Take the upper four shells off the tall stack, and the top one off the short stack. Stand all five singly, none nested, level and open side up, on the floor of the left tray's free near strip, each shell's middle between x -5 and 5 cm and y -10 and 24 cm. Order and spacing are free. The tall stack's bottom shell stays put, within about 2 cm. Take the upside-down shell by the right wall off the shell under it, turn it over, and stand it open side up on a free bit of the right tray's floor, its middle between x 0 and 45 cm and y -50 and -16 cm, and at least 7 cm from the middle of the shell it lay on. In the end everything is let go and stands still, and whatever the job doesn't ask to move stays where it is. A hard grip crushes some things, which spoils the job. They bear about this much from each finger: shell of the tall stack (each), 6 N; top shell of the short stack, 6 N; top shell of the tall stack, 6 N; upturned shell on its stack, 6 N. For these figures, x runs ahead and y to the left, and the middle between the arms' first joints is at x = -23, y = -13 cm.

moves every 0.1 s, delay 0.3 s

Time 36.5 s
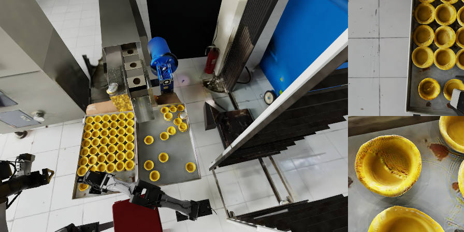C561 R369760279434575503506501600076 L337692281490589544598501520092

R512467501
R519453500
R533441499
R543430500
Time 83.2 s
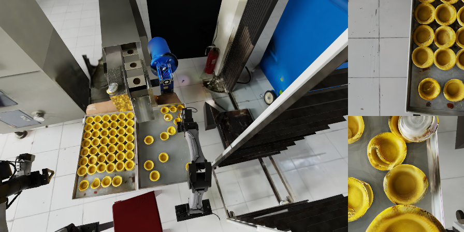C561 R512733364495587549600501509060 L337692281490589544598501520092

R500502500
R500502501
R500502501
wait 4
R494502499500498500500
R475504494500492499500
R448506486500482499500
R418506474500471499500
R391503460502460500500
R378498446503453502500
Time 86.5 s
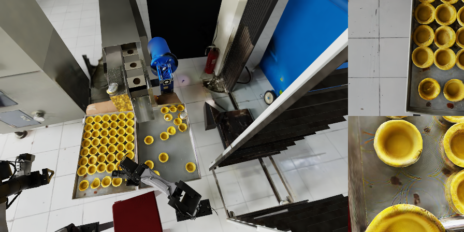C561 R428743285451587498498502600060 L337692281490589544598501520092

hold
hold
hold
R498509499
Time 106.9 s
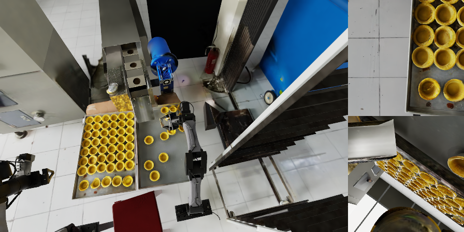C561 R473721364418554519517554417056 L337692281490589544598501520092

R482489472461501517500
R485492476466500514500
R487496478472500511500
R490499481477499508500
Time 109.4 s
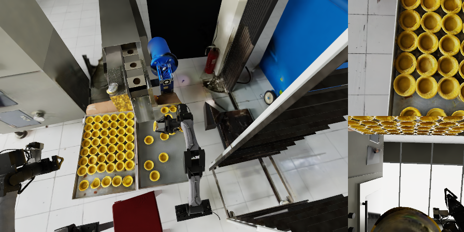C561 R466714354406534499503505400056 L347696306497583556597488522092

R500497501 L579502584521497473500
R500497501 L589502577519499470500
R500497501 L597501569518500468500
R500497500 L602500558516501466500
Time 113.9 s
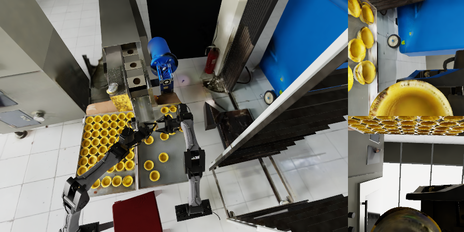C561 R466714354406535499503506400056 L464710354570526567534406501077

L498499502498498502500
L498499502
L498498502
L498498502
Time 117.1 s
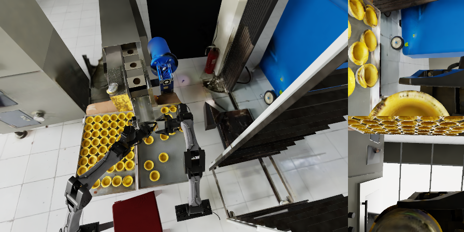C561 R466714354406535499503506400076 L465711355568529567536407503060

R509502500500501500500 L500497499
R516504500500503500500 L500497499
R516504501 L500497500
R519504500500504500500 L500497500
R520504501500504500500 L500497500
R520504499500504500500 L500497500
R518504500501503500500 L500497500
R517505499 L500497500
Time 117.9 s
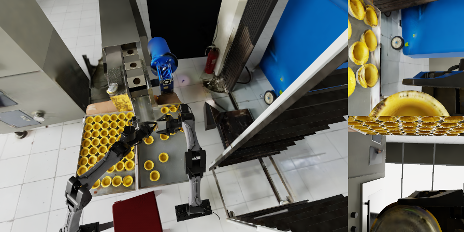C561 R469714354406535501501505400076 L465711355568529567536407503060

R516505499501503500500 L500497500
R516505499 L500497500
R516505499 L500497500
R512504500 L500498500
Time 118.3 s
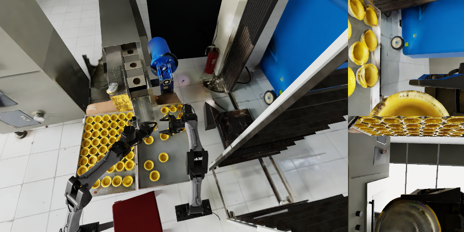C561 R472714355406535504498506400076 L465711355568529567536407503060

R510504499 L500498500
R507504497 L500498500
R506504497 L500498500
R506504497 L500498500
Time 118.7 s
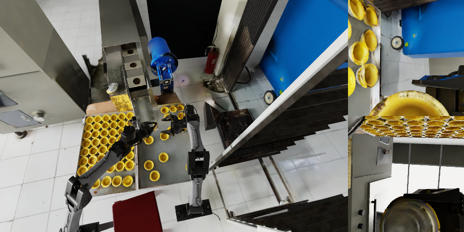C561 R475714355406535506497508400076 L465711355568529567536407503060

R506504497 L500498500
R506504497 L500498500
R504503497 L500498500
R502501497
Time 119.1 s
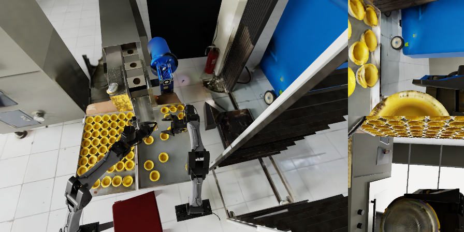C561 R475714355406535506497509400076 L465711355568529567536407503060

R500500497
R499500497
R499500498
hold
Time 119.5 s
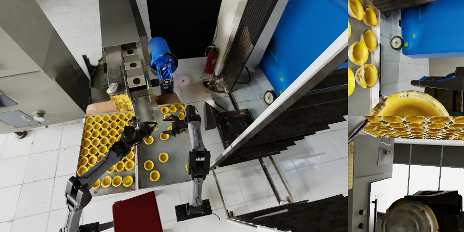C561 R477715355407535506496508400076 L465711355568528567536407503060

R499498500
R499498500
hold
hold
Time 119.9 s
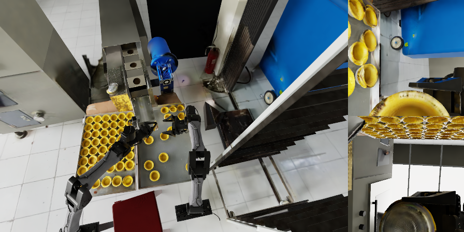C561 R477715354407535506496507400076 L465711355568528567536407503060

R499498500
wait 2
L501500498500500501500
L505504495502502504500
L511509489503504509500
L519516482505507516500
L528525473507510522500
L534534465508513528500
L535544459509515534500
L532552457511517538500
R498499500 L535563447510522542500
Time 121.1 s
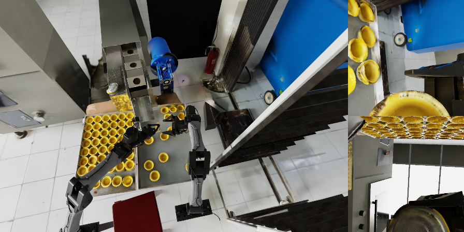C561 R477715354406535506496507400076 L472711350570531564547412490060

R496498499 L541574434508526546500
R495497498 L537574438501524538500
R494495498500499503500 L540584426498528540500
R492494497499499504500 L535585432492525534500
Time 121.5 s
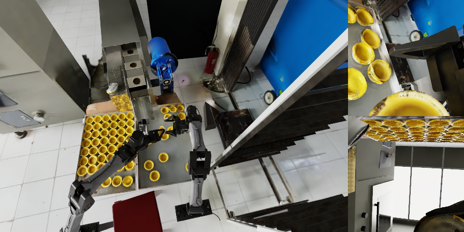C561 R479717355408538508494507400076 L476711346565535567568434469060

R492493497499499504500 L532583436488522528500
R492492498501499504500 L535588426489526533500
R495496499 L528584430496528536500
R504504504501502498500 L515579439502527539500
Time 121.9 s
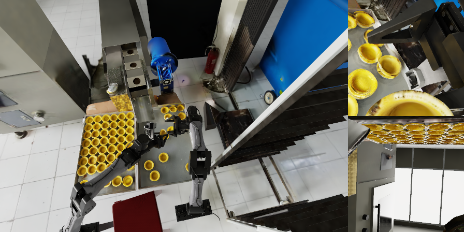C561 R479716355407536507494506400076 L483716336564544563576453455060

R511511507501503496500 L506568446505526538500
R510513506500503495500 L502559452506525535500
R510512506500502496500 L499553458506522531500
R508511505500502496500 L496546467505518527500
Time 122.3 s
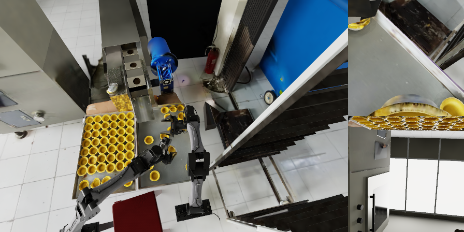C561 R474712353405531504497506400076 L493730317565560547571476434060

R505510504500501496500 L492540478503512522500
R502509503500500497500 L490535487500506517500
R500507502 L489533492499503514500
R500505502 L490530493498501512500
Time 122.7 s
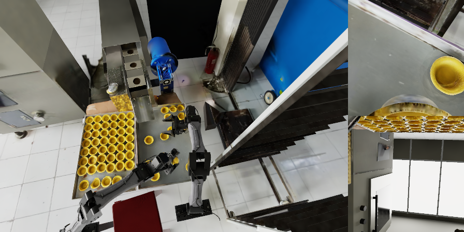C561 R476713354406533507495506400076 L496736306561569539558495419060

R500504502 L490529494497500510500
R499504502 L491529493497500510500
R499503501 L491529493496500510500
R499502500 L492527493496500509500
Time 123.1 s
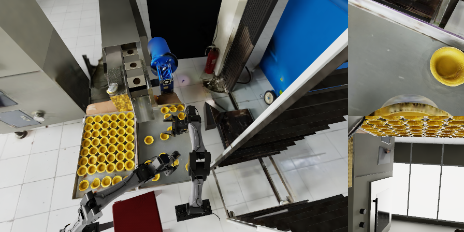C561 R477714354406534507495508400076 L495736306560570540557498418060

L494520494497500507500
L497509496499500503500
R499499498
R499500498 L500496500
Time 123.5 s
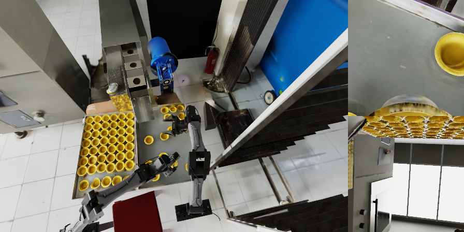C561 R477715355406535507495507400076 L493744305554575537557500418060

R499500498 L500496501
R500500498 L500497501
L500497501
L500497501
L500497501
L501496501
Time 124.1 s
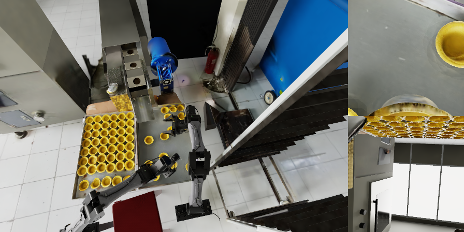C561 R477715355406535507495507400076 L493745304553576537557501418060

L501494501
L502493501
L501494501
L501493501
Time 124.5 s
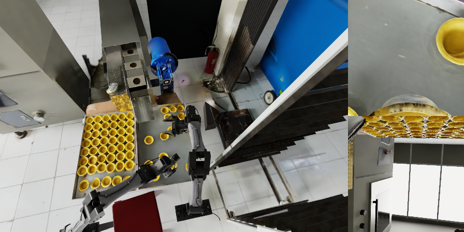C561 R477715355406535506495506400076 L493745304553577537557501418060

L501494501
L500494501
L500494500
L499503499499500501500
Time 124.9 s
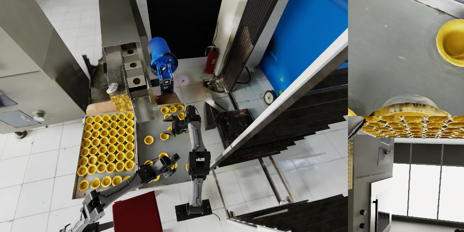C561 R477715355406535506496507400076 L493746304553576537557501418060

L497512498497500504500
L496519498496500506500
L495525497494500507500
L497529498495500507500
L498536499495500507500
L499542500495500507500
L500544501494500507500
L503540502495500506500
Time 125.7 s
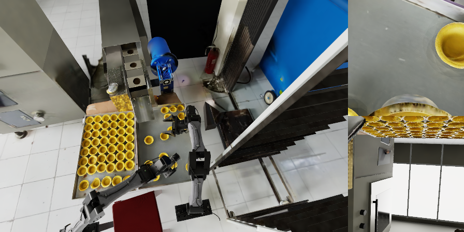C561 R477715355406535506496507400076 L493744304553576537557501418060

L504534503496500505500
L502530502496500505500
L501530501496500506500
L501532501495500506500
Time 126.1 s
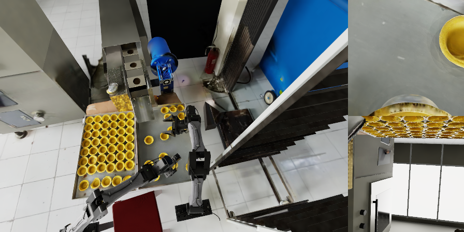C561 R477715355406535506496507400076 L495750306552577536557501418060

L499533500495500507500
L498535500495500507500
L498535500494500508500
L497534500495500507500
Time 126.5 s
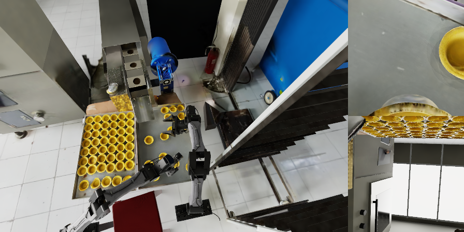C561 R477715355406535506496507400076 L497749307553576537557501418060

L496533498495500507500
L492534496494500508500
L492534496494500508500
L493533496495500507500
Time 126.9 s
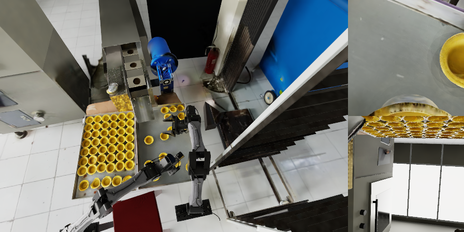C561 R477715355406535506496507400076 L499750308553576537557501418060

L494532497495500507500
L494529497495500506500
L495521498496500505500
L496509498
